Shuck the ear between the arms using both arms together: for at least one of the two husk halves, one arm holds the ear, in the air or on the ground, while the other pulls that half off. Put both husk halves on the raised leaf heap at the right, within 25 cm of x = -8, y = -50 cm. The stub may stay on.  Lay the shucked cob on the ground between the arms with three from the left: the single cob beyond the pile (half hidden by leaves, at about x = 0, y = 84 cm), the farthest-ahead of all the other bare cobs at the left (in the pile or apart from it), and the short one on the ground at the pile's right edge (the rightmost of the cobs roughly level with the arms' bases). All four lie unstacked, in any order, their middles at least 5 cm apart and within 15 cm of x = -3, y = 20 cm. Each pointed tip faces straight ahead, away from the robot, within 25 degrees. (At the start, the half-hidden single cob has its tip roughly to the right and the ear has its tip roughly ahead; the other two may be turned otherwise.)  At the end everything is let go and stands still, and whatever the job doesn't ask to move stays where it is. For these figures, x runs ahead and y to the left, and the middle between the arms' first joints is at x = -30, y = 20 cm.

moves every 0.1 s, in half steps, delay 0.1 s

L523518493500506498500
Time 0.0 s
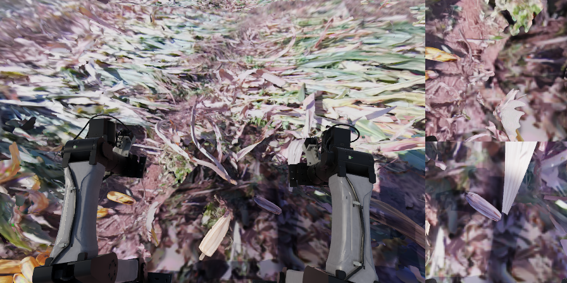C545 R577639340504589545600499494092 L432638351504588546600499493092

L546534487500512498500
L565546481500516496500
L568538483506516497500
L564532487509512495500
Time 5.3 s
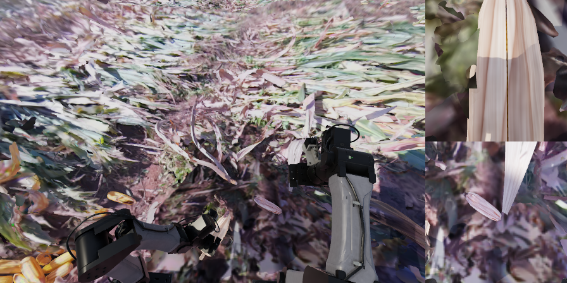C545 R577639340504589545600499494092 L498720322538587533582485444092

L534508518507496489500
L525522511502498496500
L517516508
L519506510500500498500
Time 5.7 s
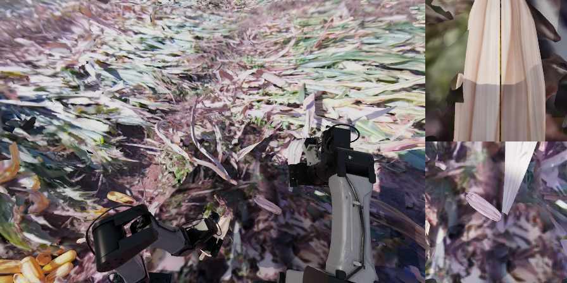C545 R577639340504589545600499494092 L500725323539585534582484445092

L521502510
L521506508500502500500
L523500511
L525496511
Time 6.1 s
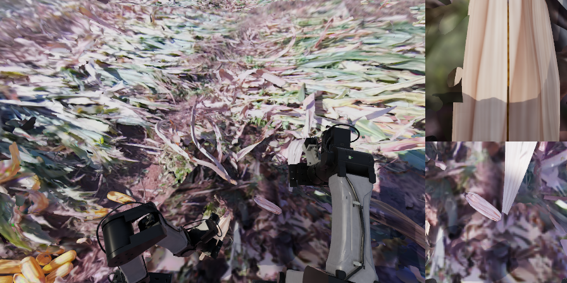C545 R577639340504589545600499494092 L500728323537587533583486445092

L527496511500502498500
L525502509
L525502509500502500500
L519498508
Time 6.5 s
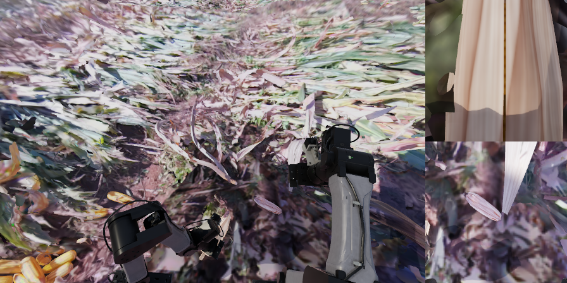C545 R577639340504589545600499494092 L501730323536588532583486445092

L519492510
L519490510
L519490510
L519490510
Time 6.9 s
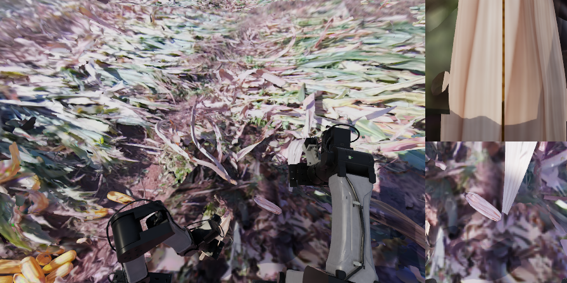C545 R577639340504589545600499494092 L501731323535588532582487445092

L515490508
L508496503
hold
hold
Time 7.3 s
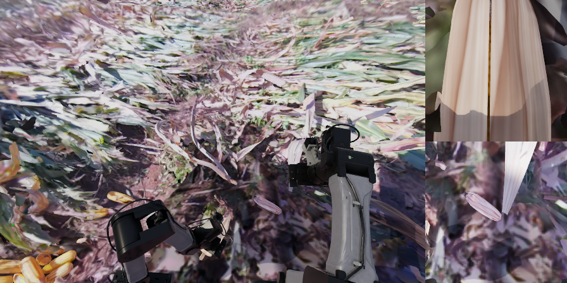C545 R577639340504589545600499494092 L504729324537587533582486445092

hold
L498502500498500502494
L498502500498500502494
L498502498498500502488
L494504497498500502488
L494504497498500502488
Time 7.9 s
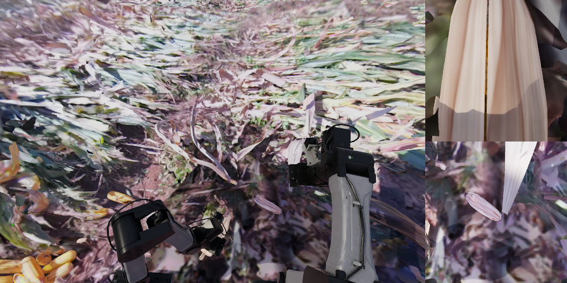C545 R577639340504589545600499494092 L504729324537587533582486445081

L494504495498500502488
L496502496498500500488
L499502494498502500488
L503502494496502498488
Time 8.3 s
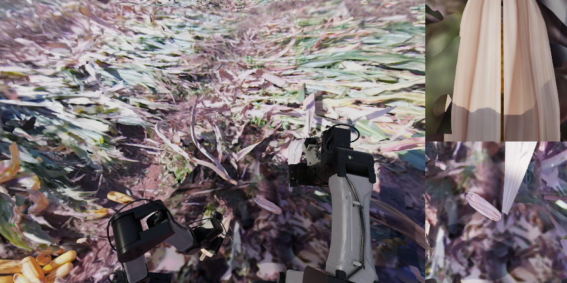C545 R577639340504589545600499494092 L503729325535587535583488446064

L503502492496502498488
L503500492496502498488
L503500492496502498494
L503500492496502498494
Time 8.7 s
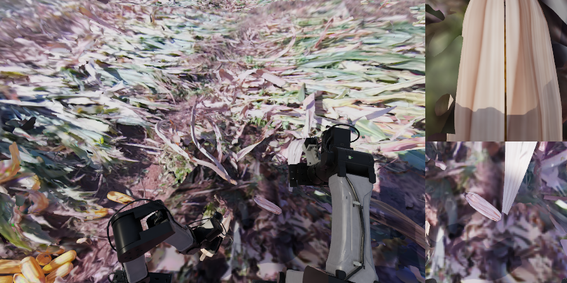C545 R577639340504589545600499494092 L503729325535587535583488446061

R491504523511506511500 L503472492496502498494
R485506547520512522500 L503444494496502498504
R474506570531518532500 L503418494
R471496581538520536500 L507396511
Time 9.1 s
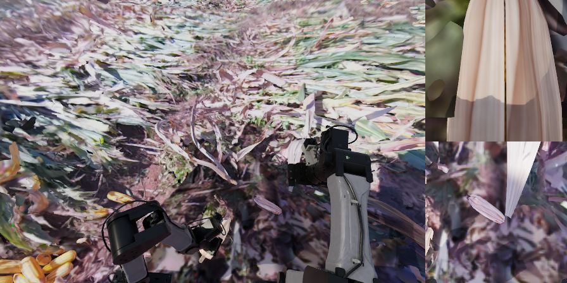C545 R576642343501589546599504491092 L502727322535589529582485445061

R466488585542520541500 L515384530512496499500
R463476582545518543500 L514384536516494502500
R457468580547516546500 L508388539517492508500
R453464575547516546500 L499390542521492512500
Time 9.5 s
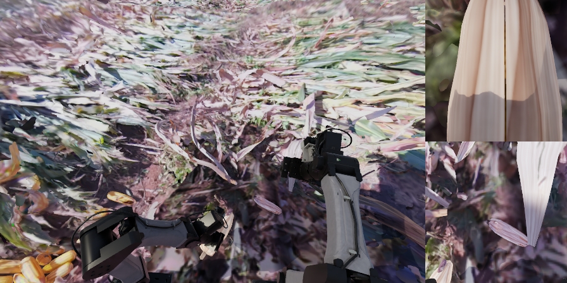C545 R573647353492582557595523481092 L505714322537589527581483444061

R450458569547512548500 L496390550523490515500
R448456565545508549500 L494386554526490515500
R449452559545506551500 L494382558528490515500
R446450554544504553500 L492380557530490517500
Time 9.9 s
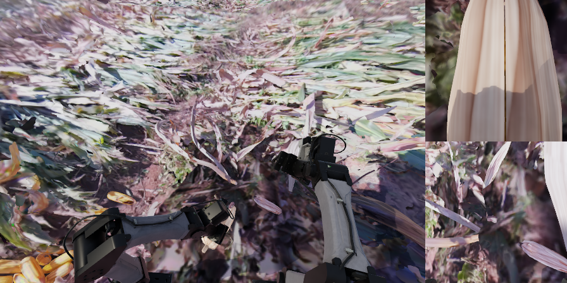C545 R568648362481569569586546478092 L507702325532590528583488445061

R443448544542500553500 L489376559532490518500
R441444538540496555500 L487378559532490518500
R440440530538492555500 L484382557532490520500
R437440521538490555500 L482388556530488521500
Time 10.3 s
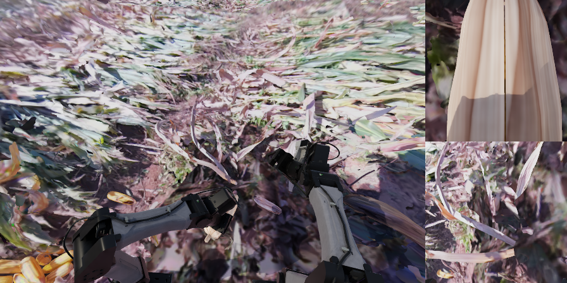C545 R561649368468554577571568482092 L509686330528590534584494446061

R434440511536486554500 L482392556530488523500
R434438501534482554500 L480394556529490525500
R433436490532478554500 L478394554529490525500
R432438480528476551500 L476392554529490525500
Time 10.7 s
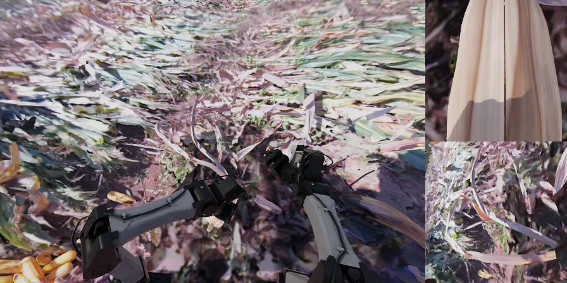C545 R554650370454537580551585490092 L511673334522589539585502448061

R429442468526472551500 L476390554530488523500
R430442458525468549500 L474390555529488525500
R432446446523464547500 L472388553529490525500
R431450436519462544500 L468390553529490527500
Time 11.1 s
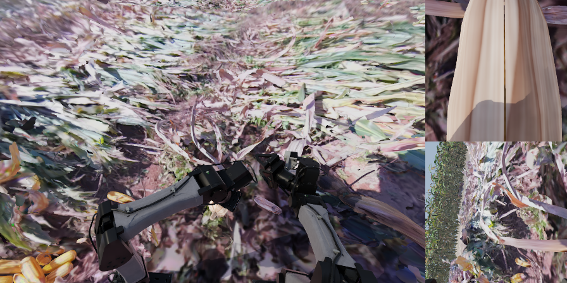C545 R545650366439520577528596497092 L513659339516589544586509450061

R447448448519468532500 L463418542528490523500
R452452444517470526500 L458446534524492521500
R460454445518472522500 L455468525522492521500
R458468441514472520500 L463470526520492516500
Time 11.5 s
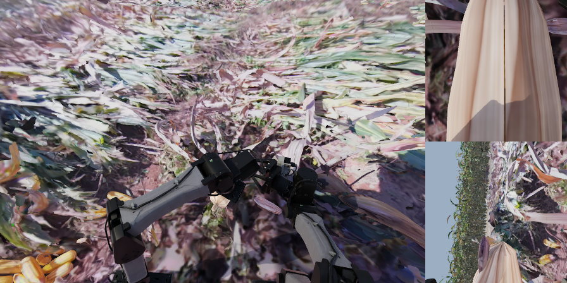C545 R539649360429508570512599501092 L514651341512588547586514451061

R467468454513478513500 L470466531523492511500
R472468459513480510500 L474464531523494509500
R476470461513482508500 L479464530523494507500
R476476461511482507500 L481470526519494506500
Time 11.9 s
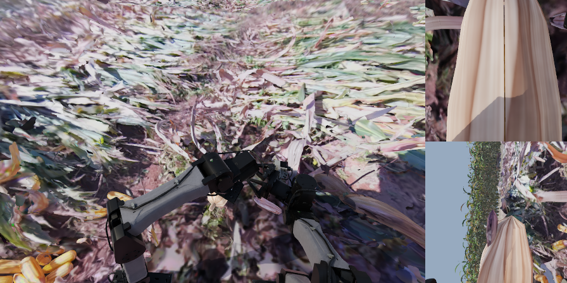C545 R535648354422500562502600502092 L512651342508587548585519452061

R478480463509484507500 L481476522515494506500
R480478466509486505500 L484484516512496503500
R481480468509486505500 L489490511508496503500
R481480468509488505500 L493494505
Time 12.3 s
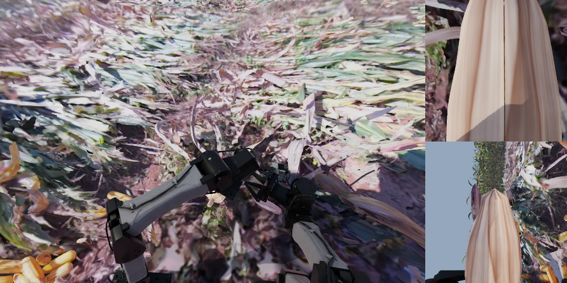C545 R533648351419498558498600501092 L510648344505584554586524454061

R481482468509488505500 L496496502
R485482474510490503500
R488480481510492501500
R492480485510494499500
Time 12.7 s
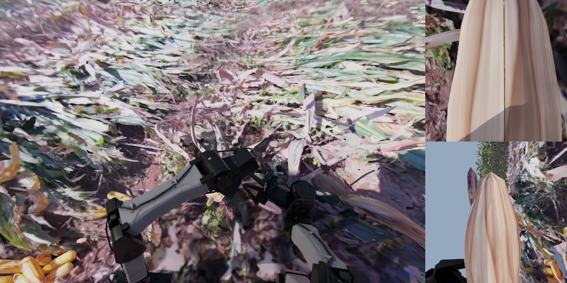C545 R531648349417495555495600501092 L510647345504583555586525455061

R492482485508494499500
R492482485508496499500
R493482487508496499500
R495486489508496499500
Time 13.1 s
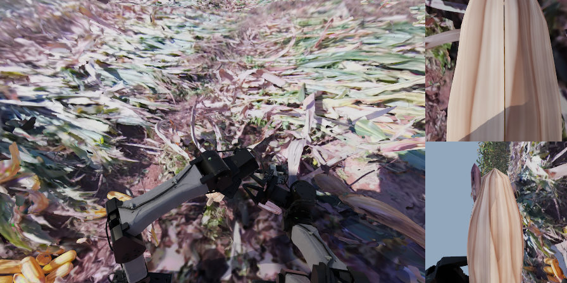C545 R531647348416495554495600503092 L510647345504583555586525455061

R497492494
R498496498
hold
hold
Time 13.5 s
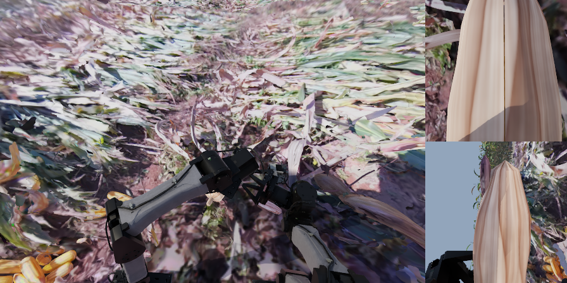C545 R530646347415494553496600505092 L509647345504583555586525455061

hold
L502504498
L502504498
R489504505501502508500 L502504498
R477506509502502514500 L502504498
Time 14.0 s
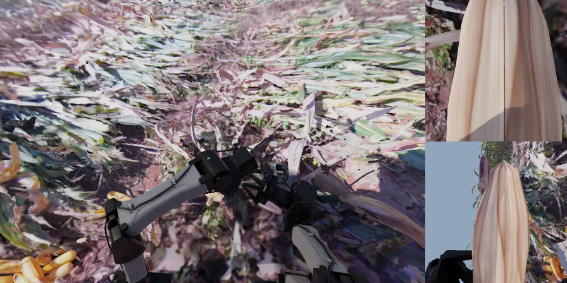C545 R530646347415493552496600506092 L509647345504583555586525456061

R468512517504502523494 L502504498
R471510527503508527494 L502504498
R474496531507512525495 L502504498
R477480528512514521500 L502504500
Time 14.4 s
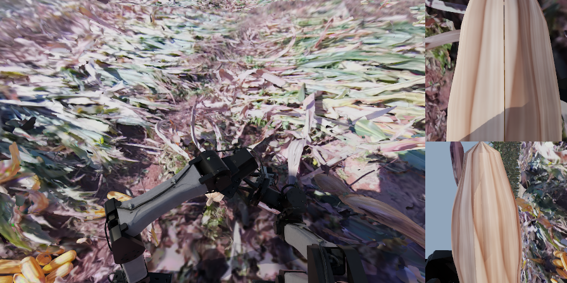C545 R523650347414487549487599503086 L509647345504583555586525456061

R485476526512514517500 L502504498
R491480527509514511500 L502504500
R495486530503514508500
R495486530502512504500
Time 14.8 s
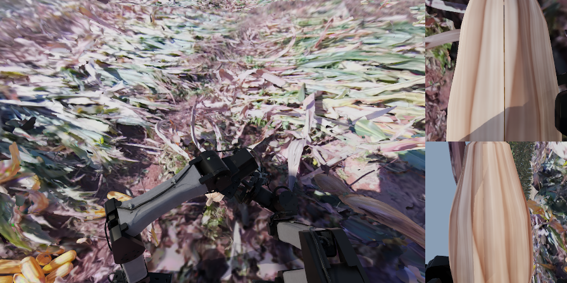C545 R518648348415479549481598508085 L509647345504583555586525456061

R501488528502510504500
R500488532502510502500
R496492532500510502500
R492492533500510502500
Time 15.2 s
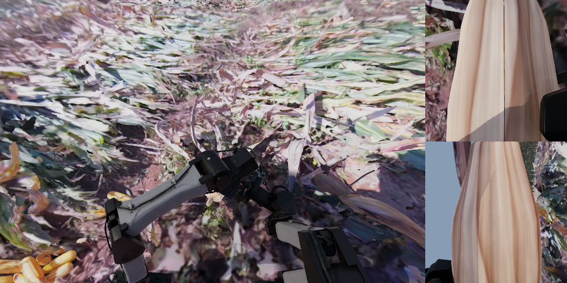C545 R517647349416478549479597509085 L509647345504583555586525456061

R494496532500510500500
R500500532498510500500
R505504531498510500500
R505506529496510498494
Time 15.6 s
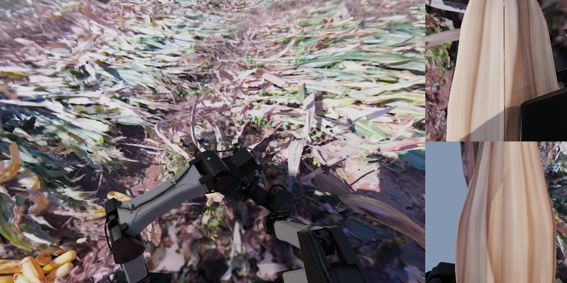C545 R515645350416476549478597510085 L509647345504584555586525455061

R505506529496510498494
R505504527498508498488
R504502523498508500488
R504506515498504500488
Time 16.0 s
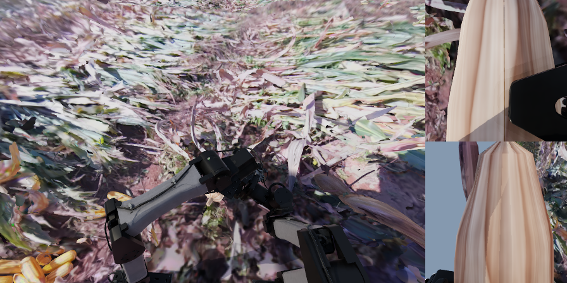C545 R515646352417477551479597510072 L509647345504583555586525455061

R503500508500504500488
R502500502500502500488
R502496502502502500488
R502498500502502500488
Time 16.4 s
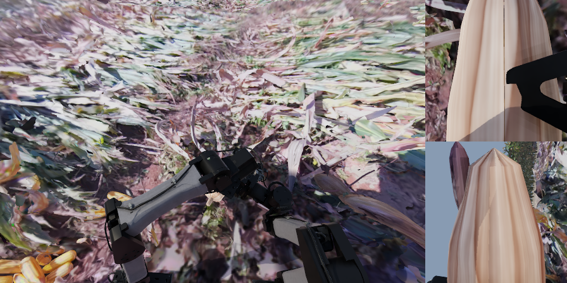C545 R515646353418478553479597509059 L509647345504583555586525456061

R502498500502502500488
R502498500502502500488
R502498500502502500494
R502498500502502500494
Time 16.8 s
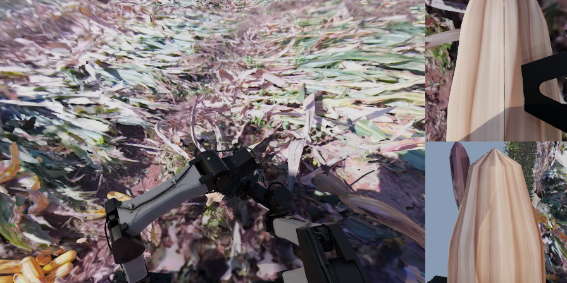C545 R515646353418478552480597509057 L509647345504583555586525456061

R502498502502502500494
R502498500502502500504
hold
hold
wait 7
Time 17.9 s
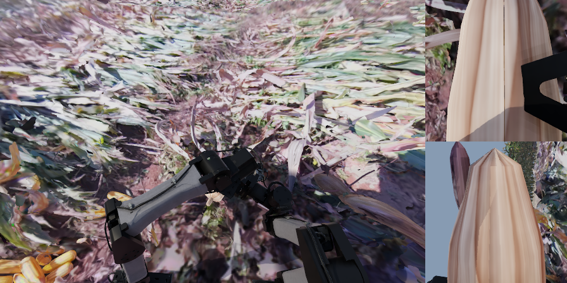C545 R515646353418478553480597509057 L509647345504583555586525456061

hold
hold
hold
hold
